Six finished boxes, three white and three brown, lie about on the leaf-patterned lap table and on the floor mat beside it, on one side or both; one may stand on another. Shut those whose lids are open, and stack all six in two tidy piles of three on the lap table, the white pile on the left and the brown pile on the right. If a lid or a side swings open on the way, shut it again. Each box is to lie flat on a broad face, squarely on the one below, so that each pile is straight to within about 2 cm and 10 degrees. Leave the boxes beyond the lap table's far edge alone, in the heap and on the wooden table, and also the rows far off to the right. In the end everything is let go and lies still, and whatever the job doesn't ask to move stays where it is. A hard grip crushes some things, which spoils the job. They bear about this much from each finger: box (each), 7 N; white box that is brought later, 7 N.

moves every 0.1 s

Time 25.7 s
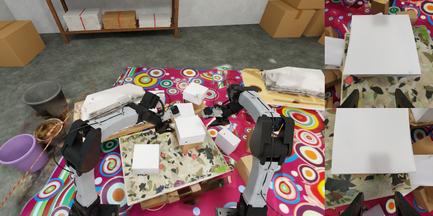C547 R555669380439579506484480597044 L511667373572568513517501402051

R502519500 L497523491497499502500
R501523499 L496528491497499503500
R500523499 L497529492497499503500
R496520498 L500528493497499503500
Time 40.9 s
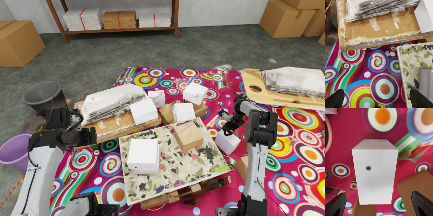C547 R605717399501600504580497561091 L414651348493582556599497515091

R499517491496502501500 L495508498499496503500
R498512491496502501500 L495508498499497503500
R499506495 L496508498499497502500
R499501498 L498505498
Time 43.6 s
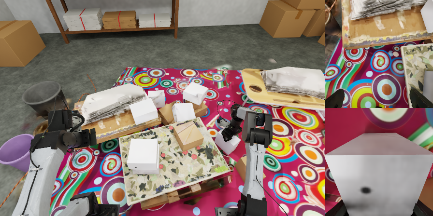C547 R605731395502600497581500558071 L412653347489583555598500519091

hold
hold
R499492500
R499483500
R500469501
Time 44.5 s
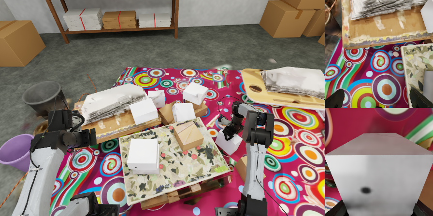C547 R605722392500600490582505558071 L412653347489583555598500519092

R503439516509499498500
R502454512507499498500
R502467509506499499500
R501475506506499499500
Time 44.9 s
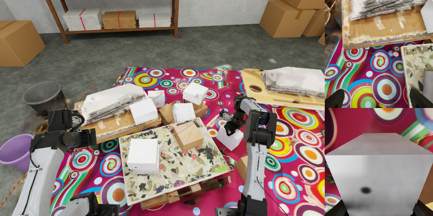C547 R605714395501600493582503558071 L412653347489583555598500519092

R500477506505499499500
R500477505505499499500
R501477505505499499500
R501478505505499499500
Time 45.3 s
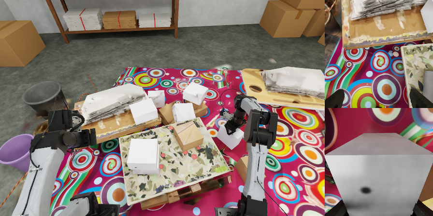C547 R605711396502600496582501558071 L412653347489583555598500519092

R500485503503499499500
R500495500
R499503497
R499505497
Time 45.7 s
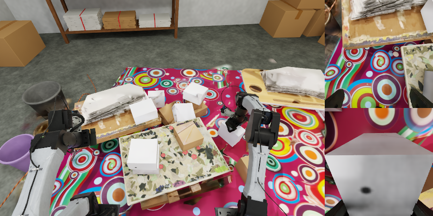C547 R606707397502600499582499558071 L412653347489583555598500519092

R499505497
R500505497
R500505497
R499505498
R499505498
R500505498
R500505498
R500504498
R500504498
R500504499
R499504499
R500503499
R500503499
R500503499
R497490499501503502500
R494477499501505504500
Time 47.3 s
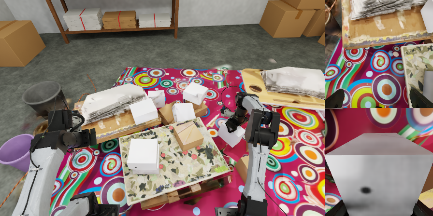C547 R606707396502600498581500558070 L412653347489583555598500519092

R486458499504510508500
R480439506509514511500
R472423512515518514500
R478428518517515510500
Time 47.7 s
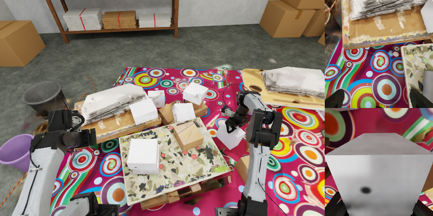C547 R601701390493599490586510550070 L412653347489583555598500519092

R474425516518516512500
R466428510516518515500
R455427505515519519500
R446426501515519522500
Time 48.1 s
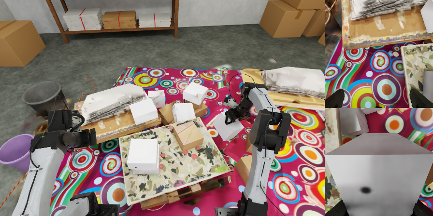C547 R593682392481598506592516536070 L412653347489583555598500519092

R456443501511513517500
R454446499510513519500
R449448497510513521500
R440441494511514525500
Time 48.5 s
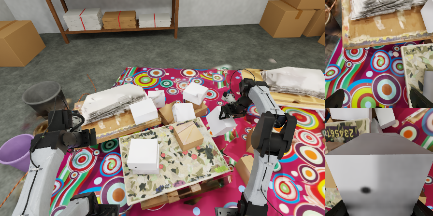C547 R583673391469594514593526527070 L412653347489583555598500519092

R452446496510511520500
R449445493509510522500
R446449491508510524500
R442452487507508525500
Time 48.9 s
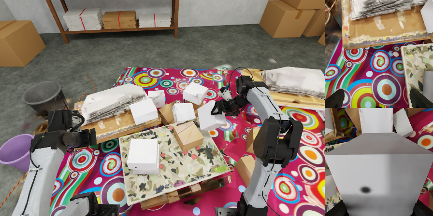C547 R566662389454585526588542520070 L412653347489583555598500519092

R442451485506506525500
R447452484505505524500
R462461487503504519500
R463464485502502519500
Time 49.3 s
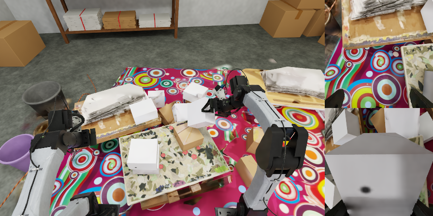C547 R554655386442576530581555517070 L412653347489583555598500519092

R460465483503501519500
R453463479503500521500
R463464481502500518500
R464464479501499518500
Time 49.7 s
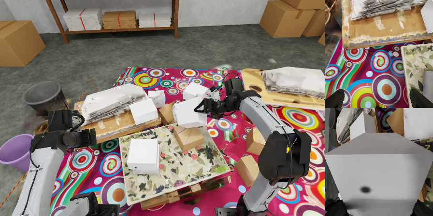C547 R542651382432565532572567517070 L412653347489583555598500519092

R463466478501499519500
R455467473500497521500
R466469476499497517500
R467470474497497517500
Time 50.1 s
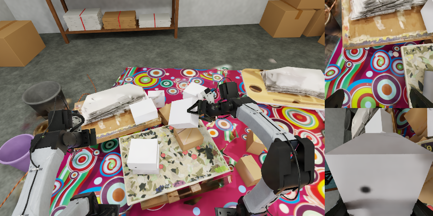C547 R532647377423555531562577517070 L412653347489583555598500519092

R466471474498496519500
R459470468497494520500
R458471463495493521500
R460472461493492521500
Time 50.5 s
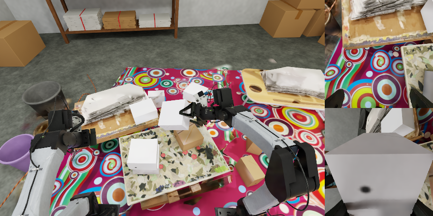C547 R520645371414542528548586519070 L412653347489583555598500519092

R463474460492492520500
R465477459490491519500
R465478457489490518500
R470479461489491516500
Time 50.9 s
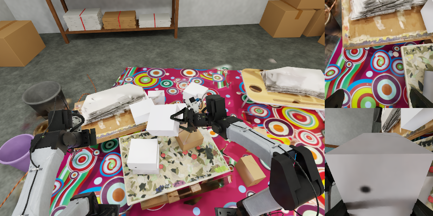C547 R508643362406528519531593517070 L412653347489583555598500519092

R472482460488490516500
R472484459487490516500
R478486463488491513500
R481493465486491511500
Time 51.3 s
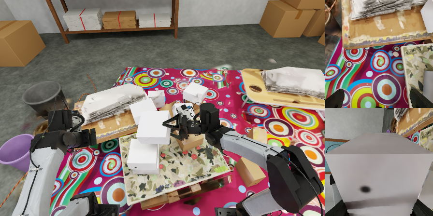C547 R499643352402516509517598510070 L412653347489583555598500519092

R482499468487491512500
R486499474489492508500
R490513481488493504500
R493516487491495503500
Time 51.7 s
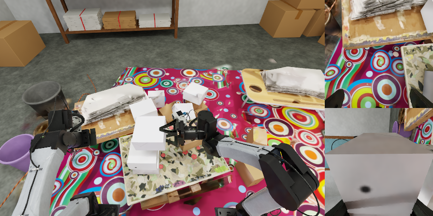C547 R495645347400508503508600504070 L412653347489583555598500519092

R494517487494495503500
R494515488494496502500
R496509490496496502500
R497506492498497502500
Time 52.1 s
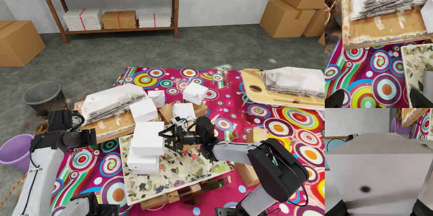C547 R494652345400507502507600499070 L412653347489583555598500519092

R498504492499497502500
R498504492499497502500
R498503493500497502500
R498503493500497501500
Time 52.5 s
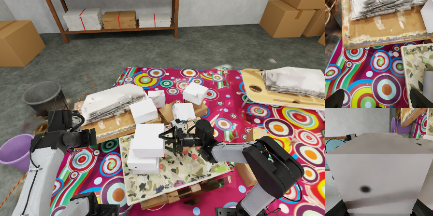C547 R494654345400506502506600498070 L412653347489583555598500519092

R497503493500497501500
R497499494500497502500
R497497494501497502500
R498495494500497501500
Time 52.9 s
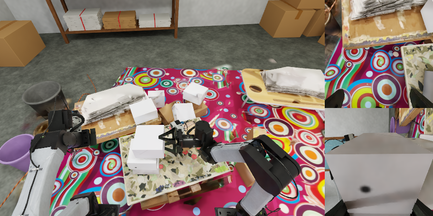C547 R494657345400506501506600498070 L412653347489583555598500519092

R498494494501497501500
R498493493501497502500
R498492494501497502500
R498493494501497502500
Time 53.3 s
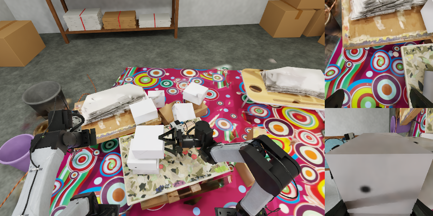C547 R494657344400506500506600498070 L412653347489582555598500519092

R499495496
R500495498
R500496499
R500496500
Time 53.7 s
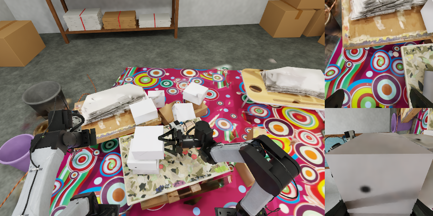C547 R494656343400505498505600497070 L412653347489582555598500519092

R500496500
R500497500
R500497500
R500497500
R500497500
R500497500
R500498500
R500498500
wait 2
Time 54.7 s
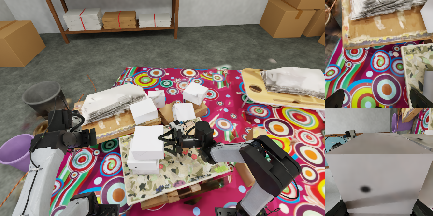C547 R494655343400505498505600498070 L412653347489582555598500519092

hold
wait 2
R500504500
R500507498
R500513498
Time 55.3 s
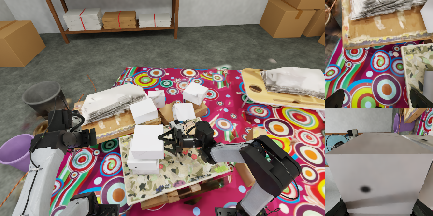C547 R494654343400503498503600500070 L412653347489582555598500519092

R501519498497500498500
R501522500496500497500
R500524500496500497500
R500522501496500497522
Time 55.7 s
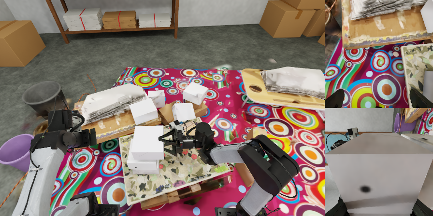C547 R494655342400502498502600502075 L412653347489582555598500519092

R500520500495500497522
R500518500496500497512
R500518500496500497500
R500518501495500497500
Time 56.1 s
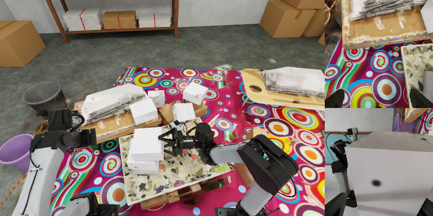C547 R494656342400503498502600502091 L412653347489582555598500519092

R500519501495500497500
R504518500496500497500
R508513500
R516506501
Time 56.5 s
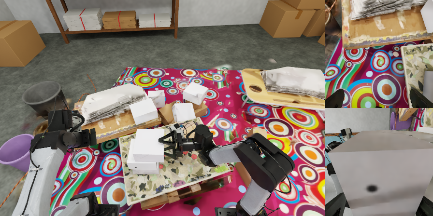C547 R494661341400505497505600498091 L412653347489582555598500519092

R523502501
R523492504
R519478503
R510465501505499502500
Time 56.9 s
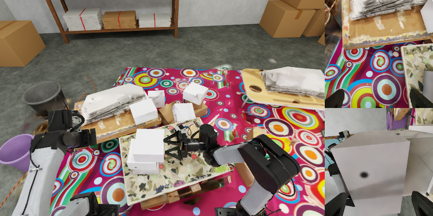C547 R500661341400507497508599492091 L412653347489582555598500519092

R504459502507499503500
R493465505507500503500
R486470507507500503500
R488478507506501502500
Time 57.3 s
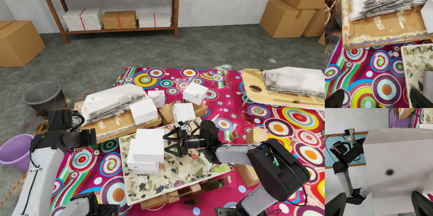C547 R499655341400507496507600494091 L412653347489582555598500519092

R487483505505501502500
R487486507505502502500
R486487507504502502500
R487489509504503502500
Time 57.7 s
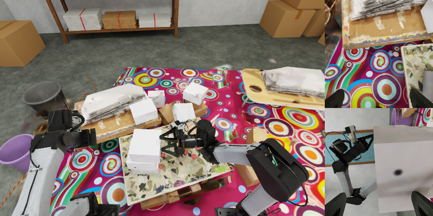C547 R496653340400506495506600496091 L412653347489582555598500519092

R490491510503503501500
R490492510502503501500
R489492509502503501500
R488493509502502501500
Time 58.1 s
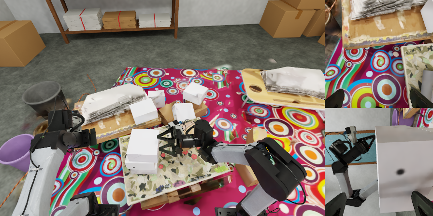C547 R493653341400506495506600497091 L412653347489582555598500519092

R491493509
R494493509501503501500
R496492508501503501500
R496492508502502501500
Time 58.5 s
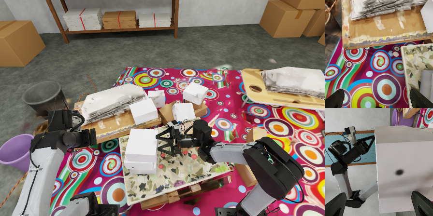C547 R492653341400506496506600497091 L412653347489582555598500519092

R497492508
R497492507
R498494506
R499497504
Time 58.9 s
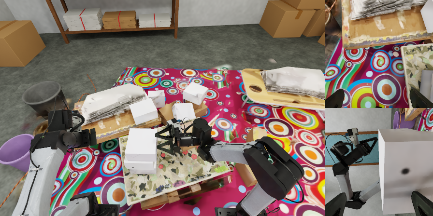C547 R491651342400505497505600499091 L412653347489582555598500519092

R499499503
hold
hold
hold
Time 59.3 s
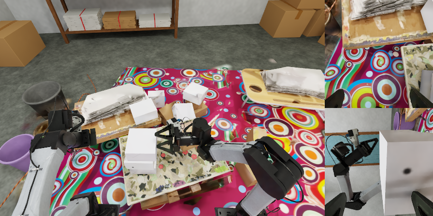C547 R491651343400505497505600499091 L412653347489582555598500519092

hold
R510497501500501499500
R520493501
R533492502504503497500
R544490502509505497500
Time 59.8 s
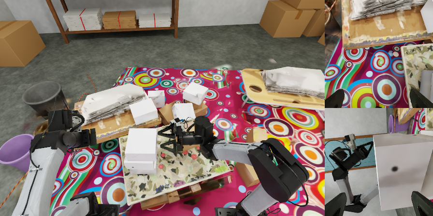C547 R496652345401510501510599494091 L412653347489582555598500519092

R540493498510503497500
R538504496511503496500
R539513495510503493500
R543518496510504492500
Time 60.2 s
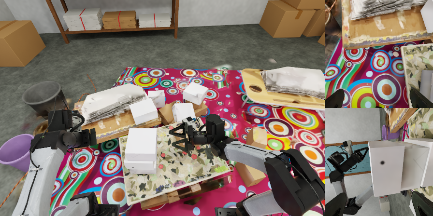C547 R508655347402519509518598496091 L412653347489582555598500519092

R531508495512502495500
R529509495513501495500
R532515495511502493500
R539520497511504492500
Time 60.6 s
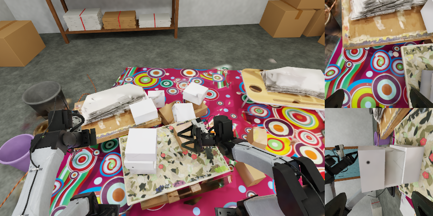C547 R519660349405527516527596500091 L412653347489582555598500519092

R529513495511502494500
R529513495511502494500
R533516495511503492500
R539521497510505490500
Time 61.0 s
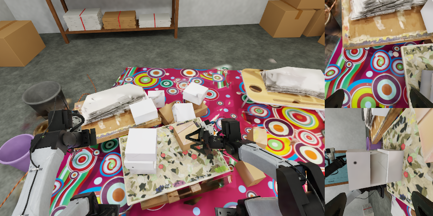C547 R529666349409534523536593502091 L412653347489582555598500519092

R528515496510503492500
R529514497512502491500
R533517496511503490500
R540520497511504488500
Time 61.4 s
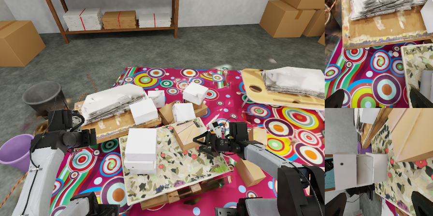C547 R539672350414542529545589504091 L412653347489582555598500519092

R529515496510502491500
R529515496511501490500
R532517495510501489500
R539521495510502487500
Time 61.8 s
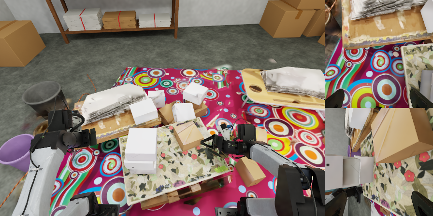C547 R550676350421549536555583508091 L412653347489582555598500519092

R528516496509500490500
R529517496509500489500
R532519495508500488500
R539522495508501486500
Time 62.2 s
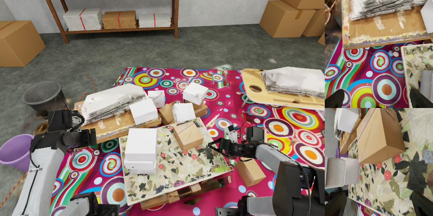C547 R561681350429556542565575511091 L412653347489582555598500519092

R528516496506499489500
R528515496507498488500
R533515498508498487500
R541516500509499485500
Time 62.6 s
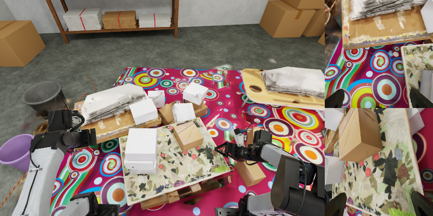C547 R569687349435562544573567513091 L412653347489582555598500519092

R530511500508498488500
R530510500508497488500
R534511499507497487500
R541514499507498485500
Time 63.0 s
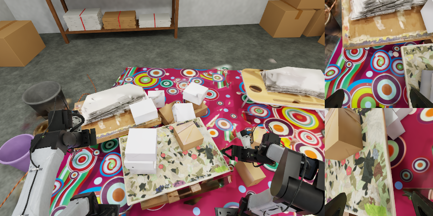C547 R582692349445569548582554516091 L412653347489582555598500519092

R529510499506497488500
R530511499506497488500
R534512499507497487500
R542515499507498484500
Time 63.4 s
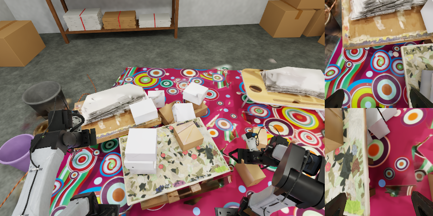C547 R591696349453573549588544519091 L412653347489582555598500519092

R530510499506497488500
R530510498505497487500
R535512498505497486500
R542515498505498484500
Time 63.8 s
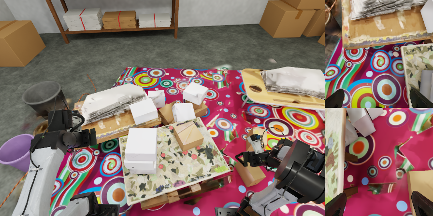C547 R604701349464578552593529522091 L412653347489582555598500519092

R531511497504498488500
R529513496503497489500
R532516496504497487500
R539519496504498486500
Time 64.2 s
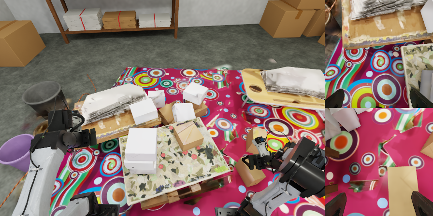C547 R614706348474581553596515524091 L412653347489582556598500519092

R526513495502498490500
R519515495501498492500
R516517497502498493500
R516521496502499495500
